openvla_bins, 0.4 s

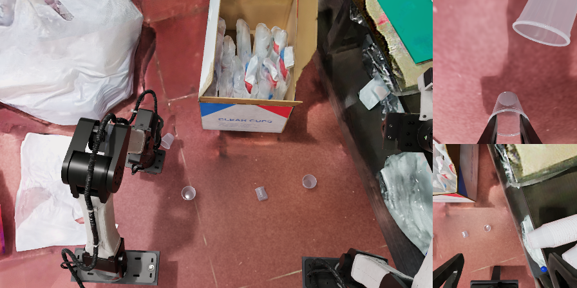R 375 -31 797, 3 -17 98, 100 4 -3, 94. L -194 66 1204, 0 30 95, 98 18 -6, 24. Camera 1211, 0 -30 -96

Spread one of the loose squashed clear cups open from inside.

128 128 128 128 128 128 255 131 109 115 145 131 127 22
